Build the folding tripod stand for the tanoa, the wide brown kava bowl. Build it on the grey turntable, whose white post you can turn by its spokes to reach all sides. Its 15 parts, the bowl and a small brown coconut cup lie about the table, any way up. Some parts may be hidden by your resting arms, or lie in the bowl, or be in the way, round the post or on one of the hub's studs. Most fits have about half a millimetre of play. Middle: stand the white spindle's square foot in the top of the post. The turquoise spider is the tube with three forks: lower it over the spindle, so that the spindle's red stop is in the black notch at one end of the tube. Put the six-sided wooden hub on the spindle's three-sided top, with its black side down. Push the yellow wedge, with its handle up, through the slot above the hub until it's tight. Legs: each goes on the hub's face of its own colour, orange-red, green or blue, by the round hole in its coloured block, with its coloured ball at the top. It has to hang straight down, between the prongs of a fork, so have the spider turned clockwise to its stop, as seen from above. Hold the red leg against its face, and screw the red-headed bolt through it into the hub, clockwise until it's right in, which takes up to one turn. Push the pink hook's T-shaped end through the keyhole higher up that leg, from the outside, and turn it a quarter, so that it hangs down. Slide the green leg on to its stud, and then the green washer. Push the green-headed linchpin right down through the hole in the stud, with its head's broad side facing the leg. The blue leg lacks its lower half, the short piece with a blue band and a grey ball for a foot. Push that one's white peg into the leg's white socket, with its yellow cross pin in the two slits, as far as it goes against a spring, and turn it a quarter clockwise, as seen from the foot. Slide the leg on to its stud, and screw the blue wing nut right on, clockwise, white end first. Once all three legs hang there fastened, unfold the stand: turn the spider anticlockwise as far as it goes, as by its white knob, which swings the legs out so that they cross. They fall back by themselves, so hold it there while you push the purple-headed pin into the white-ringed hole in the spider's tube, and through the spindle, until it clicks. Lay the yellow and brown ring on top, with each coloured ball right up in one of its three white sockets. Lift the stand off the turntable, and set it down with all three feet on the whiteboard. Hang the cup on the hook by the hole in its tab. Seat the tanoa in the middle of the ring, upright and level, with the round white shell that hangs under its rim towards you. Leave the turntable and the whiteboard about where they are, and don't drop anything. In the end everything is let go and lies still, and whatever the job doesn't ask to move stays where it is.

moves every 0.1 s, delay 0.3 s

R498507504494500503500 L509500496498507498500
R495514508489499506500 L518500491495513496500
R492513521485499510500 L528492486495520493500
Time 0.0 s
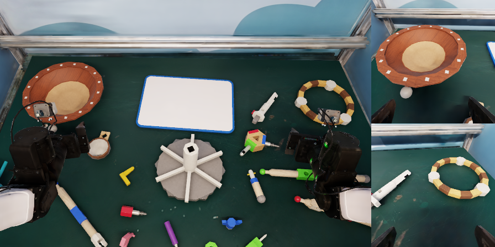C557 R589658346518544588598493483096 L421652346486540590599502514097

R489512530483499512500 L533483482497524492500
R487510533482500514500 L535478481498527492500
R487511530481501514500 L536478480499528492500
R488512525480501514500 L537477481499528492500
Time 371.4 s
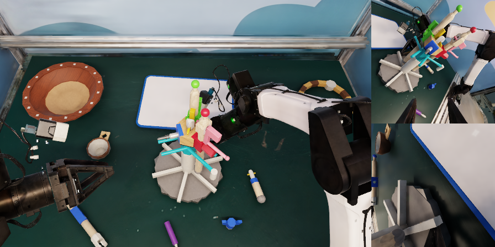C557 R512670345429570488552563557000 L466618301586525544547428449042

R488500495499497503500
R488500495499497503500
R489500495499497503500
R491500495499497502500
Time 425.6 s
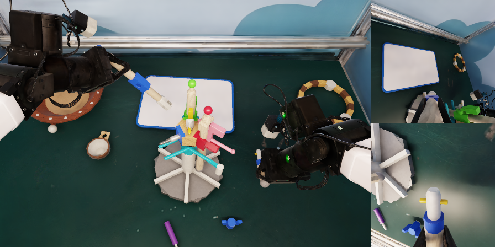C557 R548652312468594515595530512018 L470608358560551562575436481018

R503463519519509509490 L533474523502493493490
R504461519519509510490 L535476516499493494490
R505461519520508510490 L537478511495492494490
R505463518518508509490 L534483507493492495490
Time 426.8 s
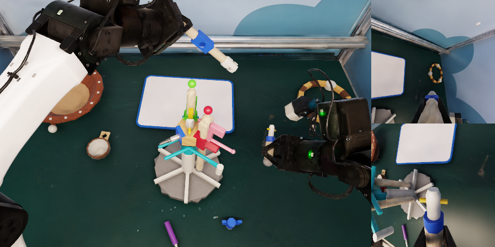C557 R548636319455576546588546510018 L503586364561547564566425493017

R515470535535497480490 L506506505498498502490
R515468535536497480490 L504508504498498502490
R514467535536497480490 L504505505
R515464536536499479490 L505504505
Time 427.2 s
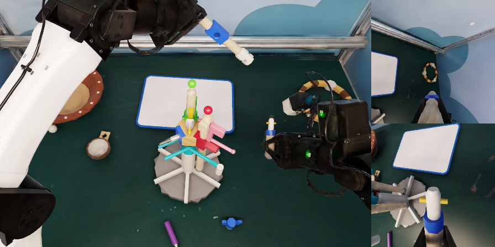C557 R550636324460573556592533523018 L509581363562547563564424495017

R514462536536499479490 L505503505
R514461536535500479490 L505502505
R515462536535502479490 L504500504
R515462535534503479490 L501498503
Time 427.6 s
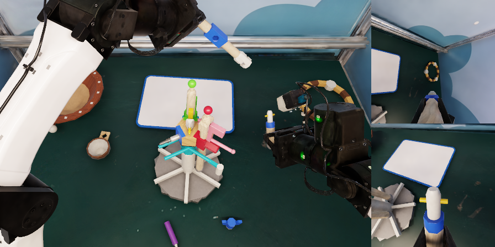C557 R551636331467565568593510536018 L508583363560550563565424497017

R515461534534504479490 L500496501
R516458534533505479490 L500496501
R516456534534506479490 L500496500
R516456533533508479490 L500496500
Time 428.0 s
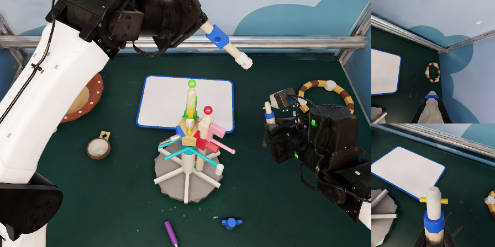C557 R553634338474554580590484540018 L509584364559550563566425498017

R516455532533509479490 L500497500
R515455531532510479490 L500498500
R516453530531511480490
R515455527528512481490
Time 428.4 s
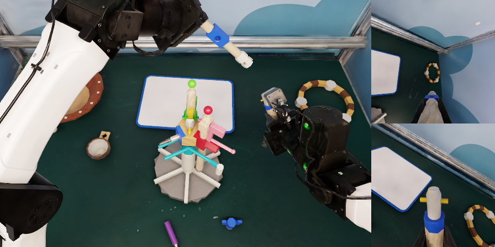C557 R554633345483542589584459535018 L509584364559550563566425497017

R514456524526513483490
R511459521523512486490
R509461519520511490490
R504456516517510494490
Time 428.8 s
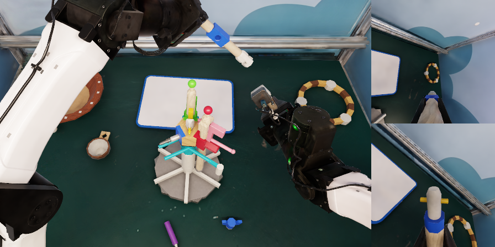C557 R555632353492529595573436525018 L510583365560549563566425497017

R500451513515509498490
R499448511515508501490
R501453509513507502490
R505460506511507502490
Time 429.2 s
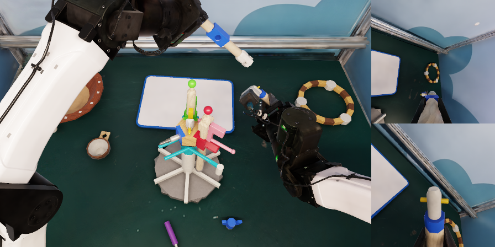C557 R554633357499523597564426519018 L510583365560549563566425497017

R505462506510507502490
R503463505509506502490
R503462505509506503490
R503464505509506503490
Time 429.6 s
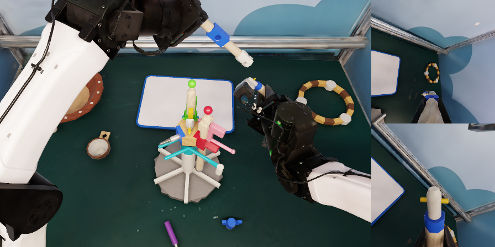C557 R551628358499519598564424515018 L510583365560549563566425497017

R506466504509507503490
R508467504509507503490
R510469504508507503490
R510469505508506503490
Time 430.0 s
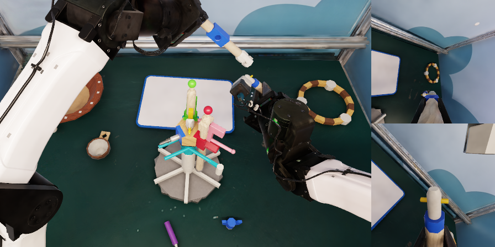C557 R548626359498518598564424515018 L510583365560549563566425497018

R510469504509506503490
R510468504509506503490
R509471503508506503490
R508475502507504503490
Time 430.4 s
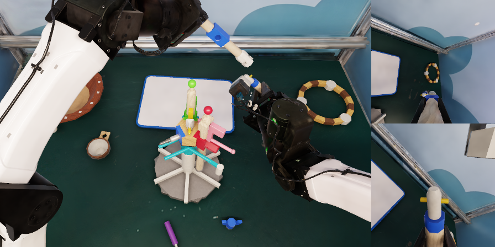C557 R548626359499518598563424515018 L510583365560549563566425497018

R506481500506503502490
R503488500504501502490
R501495500
hold
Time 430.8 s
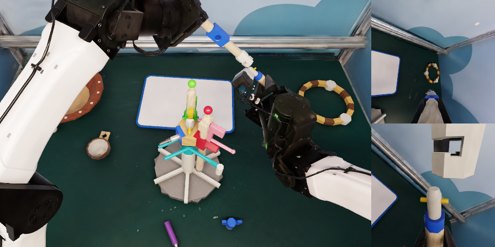C557 R550620360503513599565425508018 L510583365560549563566425497018

hold
hold
hold
R498500499499500500490
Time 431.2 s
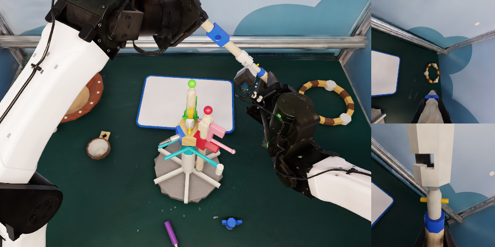C557 R550618360504511599566425505018 L510583365560549563566425497018

R496498499498501500490
R496498499
R498500499
R497504498
R497507498497500499490
R496507498497500499490
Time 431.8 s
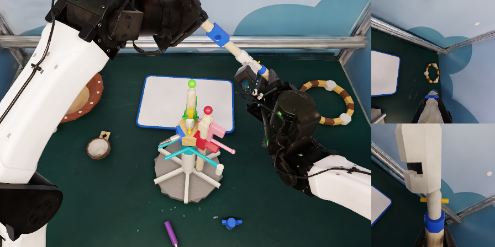C557 R550616360505509599566425504018 L510583365560549563566425497018

R496507498497499500490
R497506498
R498504499
R499502499
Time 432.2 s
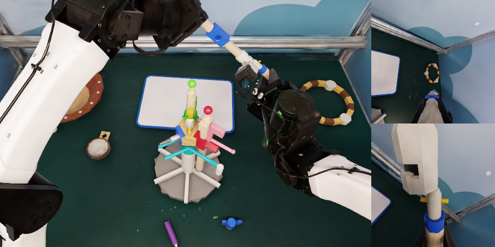C557 R550616360505510599566425504018 L510583365560549563566425497018

hold
hold
hold
hold
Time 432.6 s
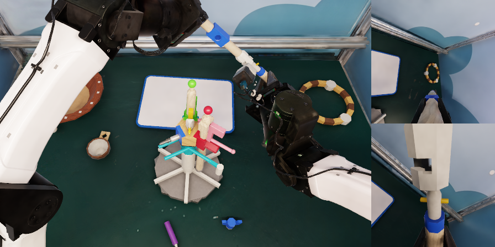C557 R550617360505512599566425506018 L510583365560549563566425497018

hold
hold
R498500500
R497500499
R497500499
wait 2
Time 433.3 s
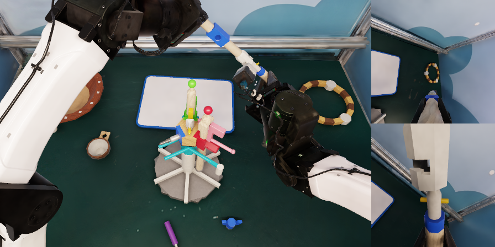C557 R550617359505512599566425506018 L510583365560549563566425497018

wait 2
R500499500499501499490
R498498500
R496496501
R495493501
R498495501
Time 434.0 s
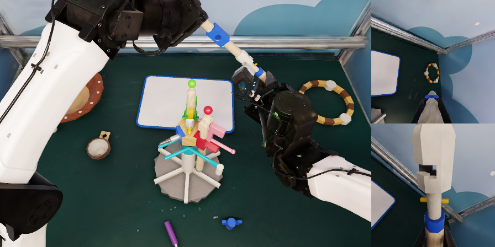C557 R549617359504512599566425507018 L510583365560549563566425497018

hold
hold
hold
hold
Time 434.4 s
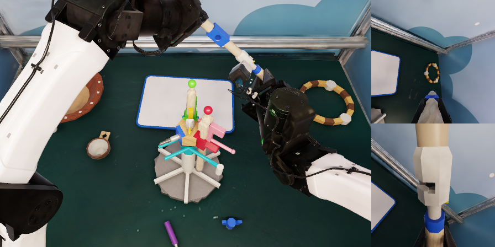C557 R547615359504512599566425506018 L510583365560549563566425497018

R499499500
R497498500
R495496501
R494495501
R494495501
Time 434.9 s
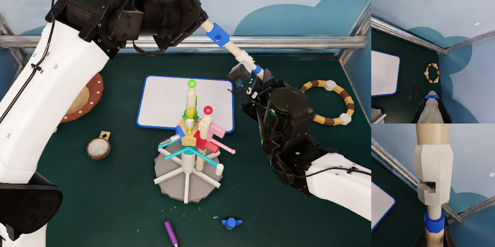C557 R547615359505513599566425506018 L510583365560549564566425497018

R494496501
R494496502
R493496502
R492495502
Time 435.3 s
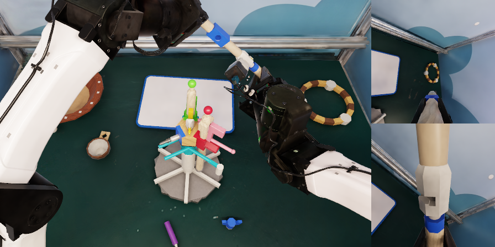C557 R545614359505513599566425506018 L510583364560549563565424497018

R490494502
R491495503 L501502500
R492497503 L502503500
R493498502 L502505501
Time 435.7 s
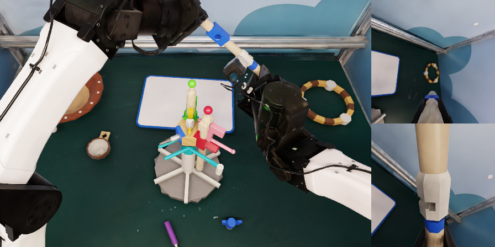C557 R544612359506513599566425506018 L509582364560549564565424497018

R493498502 L502505501
R493498502 L502505501
R493498502 L502504500
R494498502 L503505500
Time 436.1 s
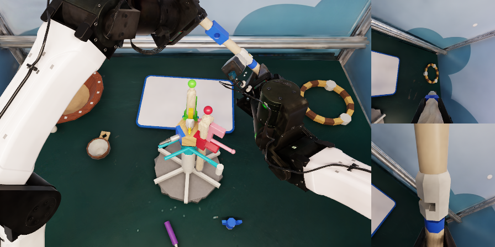C557 R544612360507514599566425506018 L509582364560548564565424496018

R495498501 L503504500
R496498501 L503504500
R496498501 L503504500
R496498500 L503504500
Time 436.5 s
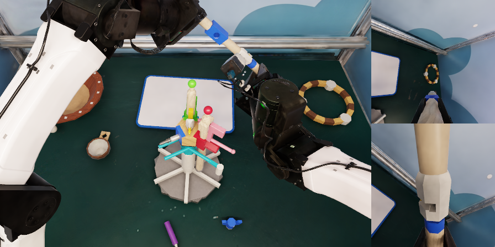C557 R544612360508514599566425505017 L509582365559548564565424497018

R497498500 L503505500
R497498500 L503505500
R497498500 L503505500
R497499500 L503504500
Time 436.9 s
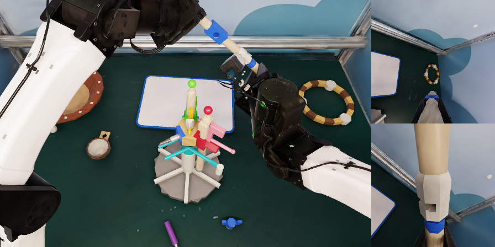C557 R544612360507513599566425505017 L508582365559548565565424497018

R497498500 L503504500
R497499500 L503504500
R498499500 L503504500
R498499500 L503504500
R498498500 L503504500
R498499500 L503504500
R498499500 L503504500
R496496500501499501490 L502504500
R494494501 L502504500
R494494501 L503504500
R494494501 L503504500
R495494501 L503504500
R495494500 L503504500
R495494500 L503504500
R495494500 L503504500
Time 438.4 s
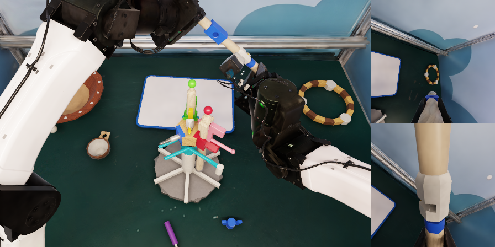C557 R543612361508513599566425505017 L508582365558548565566425497017

R495494500 L503503500
R495494500 L503504500
R496494499 L503504499
R495495499 L503504499
R495495499 L504505499
R496495499 L503505499
R496495499 L503504499
R496495499 L503505499
R495495499 L503505499
R495495499 L503505499
R495495499 L503505499
R495495500 L503505499
R495495500 L503505499
R495495500 L503505499
R495496500 L504505499
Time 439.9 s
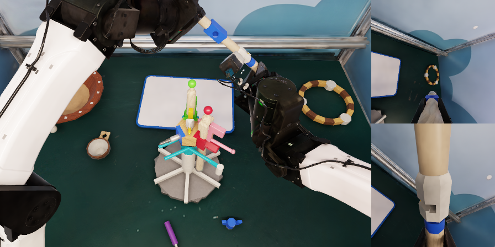C557 R543611361508513599565425505017 L508581365558548566565424497017

R495496500 L503505499
R495496500 L503505499
R495496500 L504505499
R495496499 L504505499
R496496499 L504505499
R496496499 L504505499
R496496499 L504505499
R496496499 L504505499
R496496499 L504505499
R496496499 L504505499
R496496499 L504505499
R501499498499497502490 L504505499
R505502497496495502490 L504505499
R506500498498496502490 L504505499
R507496499499497502490 L504505499
R507493499504501502490 L503503498
R507490498508504503490 L503502498
R505495497508505502490 L503502498
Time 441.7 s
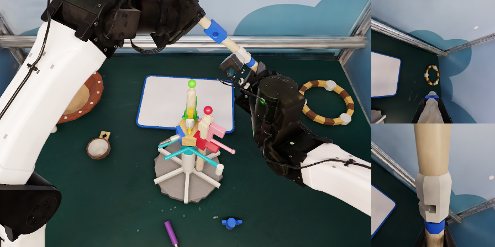C557 R543612361507515599565425507017 L508582365558548566565424498018

R503499497508505502490 L502503498
R501504496506504502490 L501505498
R501503496505503502490 L501505498
R501504495502501501490 L501505498
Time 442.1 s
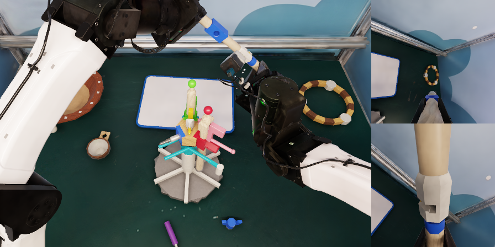C557 R544611361509512599565424504017 L509581365559548565565424497018

R500506495 L501505498
R502504495498498501490 L501505498
R505502496497497502490 L501504498
R504501497497497502490 L501505498
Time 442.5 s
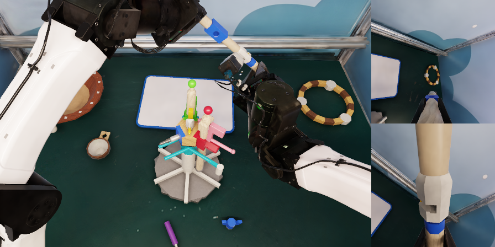C557 R544612361511509599565424500017 L509581365559548565566425495018

R504501497497497502490 L501504498
R503500498498497502490 L501503498
R503499498499497502490 L501502498
R503499498499498502490 L501501498
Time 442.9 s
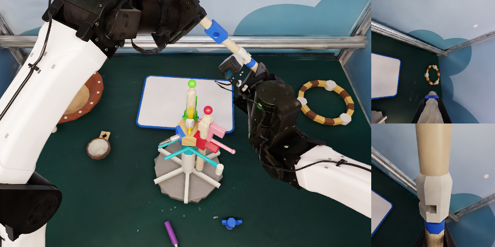C557 R544612361510511599565424501017 L509582365559548565566425496018

R503498498 L501501498
R504498498 L501500498
R503498498
R503497498 L501499498
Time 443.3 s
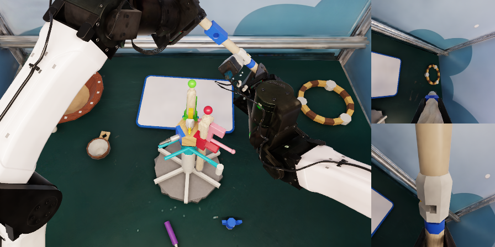C557 R544613361510512599565424503017 L509583365558549565566425497018

R502498499
R502498499
R502498499
R502499499
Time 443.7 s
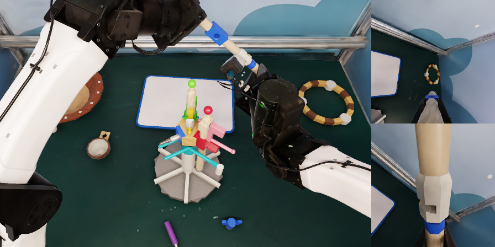C557 R544613361508513599565424505017 L509583365559549565565424498018

R502499499
R502499500
R504501500 L498499500
R503501500 L498499501
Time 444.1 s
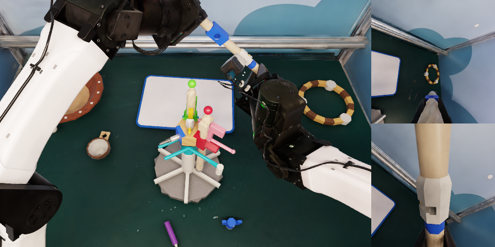C557 R544612360507513599566425506017 L509583365559549564565424497018

R503501501 L498499500
R503501501 L498499501
R503501501 L498499501
R500499500 L498499501
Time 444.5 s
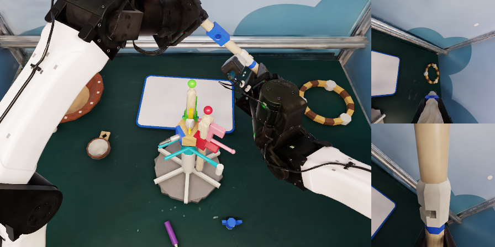C557 R544612360506513599566425505017 L509583365559549564565424497018

R497498500 L498500501
R497499500 L498500501
R495496500 L498500501
R493494500 L498501501
R493494500 L498501501
R494494501 L498501502
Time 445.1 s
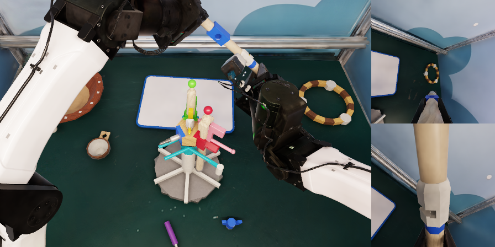C557 R544612360507512599567426504017 L510582364560549564565424496018

R494494502 L498501502
R494494502 L498501502
R494494502 L498501502
R493495502 L498501502
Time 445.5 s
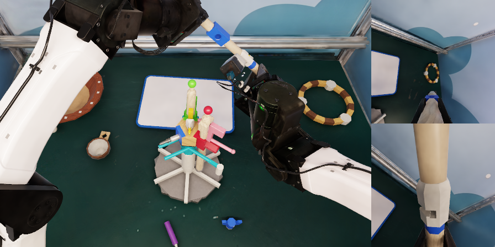C557 R544612360508512599567426503017 L509582364560549564566425496018

R494495502 L499501501
R495495502
R495496501
R496496501
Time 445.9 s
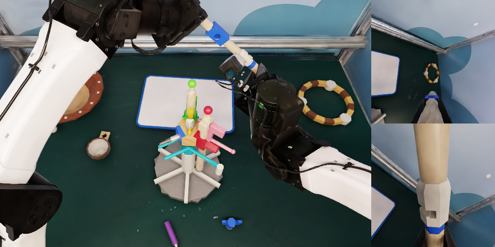C557 R543611360509513599566425504017 L509582365560549564565424497018

R497496501 L502501500
R497496501 L502501499
R497496500 L502501499
R498496500 L503501499
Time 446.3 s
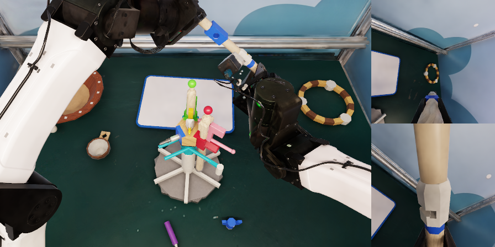C557 R543611360509514599566425504017 L508582365560549564565424497018

R498496500 L503501499
R498496500 L503501499
R498496500 L503501499
R498496500 L503501499
R498496500 L503501499
R498496500 L503501499
R498497500 L503501499
R498497500 L503501499
R498497500 L503501499
R495508498495494500490 L506491500508504499490
R493517497490490500490 L509482501513508498490
R493521496488489500490 L510479502515509497490
R494518495483484500490 L511479500520513496490
R495516492478480500490 L510481496524516495490
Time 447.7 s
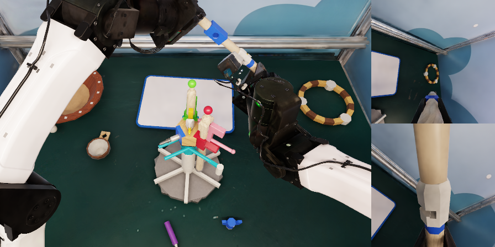C557 R542612360508514599566425505017 L508583365560548564565424496018

R494512490474476500490 L508478493529519494490
R495509488474476502490 L509475492532522494490
R497509488473476503490 L511479492532524496490
R499511487472476503490 L511486491531524497490
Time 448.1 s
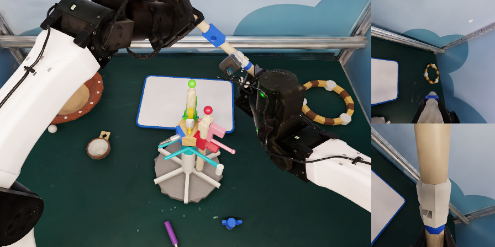C557 R541614361498526596566428521017 L508584366566541563563424483018

R500512487472476503490 L510490491529523499490
R498513488473477504490 L507495490528522500490
R496514490476481504490 L504500492522517501490
R498517490479485504490 L504506493516514502490
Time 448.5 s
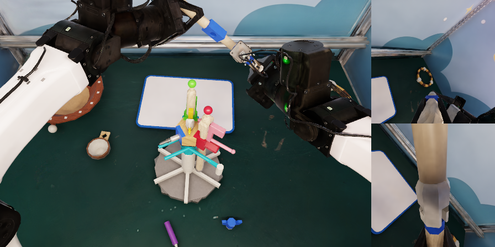C557 R542610362480545587560436547017 L508581366580521556552429453018

R500516491482488504490 L505510494512511503490
R503516492484490504490 L506512495509510503490
R504518492486493503490 L506515496505507503490
R504520490488496503490 L507517496501506503490
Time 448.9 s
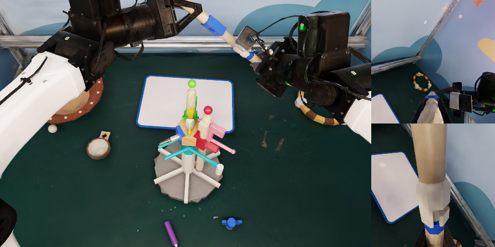C557 R541608363466557575553445565017 L507578366588508547542441431018

R504520490490498502490 L507518496498504504490
R504518491491498502490 L507516497498503504490
R505518491491498502490 L506516497497503503490
R504516492492499502490 L506515498497502503490
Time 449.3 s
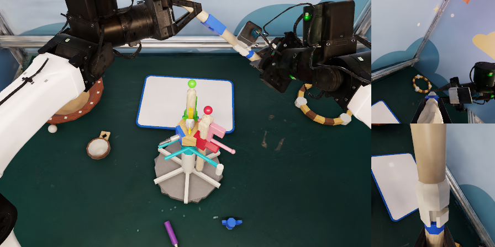C557 R541608363461560570549449571017 L507578366590504543538446425018

R503514493493499501490 L505513498498502503490
R502511495495499501490 L503510498499501503490
R501509496497500501490 L502508498
R501506497 L501505498
